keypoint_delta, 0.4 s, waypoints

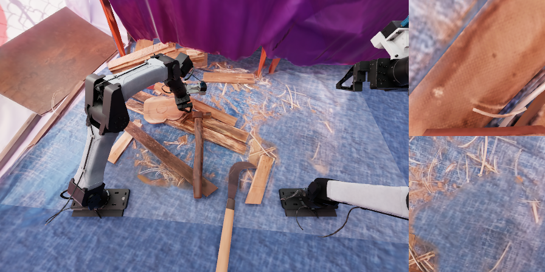R 427 310 309, -1 88 47, 100 1 0, 95. L -81 589 460, 23 97 5, 21 0 -98, 78. Camera 616, 0 90 44, 100 0 0

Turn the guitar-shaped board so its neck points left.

L481469531512498591476495485
